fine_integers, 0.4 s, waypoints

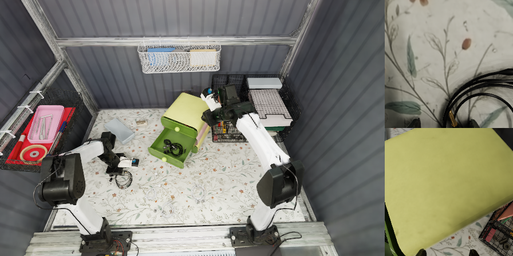R 435 -128 274, 56 43 -71, 56 -83 -6, 37. L 312 297 14, 2 -17 -99, -100 6 -3, 38. Camera -115 -48 877, 63 -2 -78, -3 -100 0
43486,-12772,27407,-25647,-7471,-10257,3669,31221,29684,1448,20811,-22134,2094,3844

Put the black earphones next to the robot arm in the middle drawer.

43583,-12703,27279,-25676,-7492,-10205,3730,30432,29357,685,20608,-22031,1818,1598
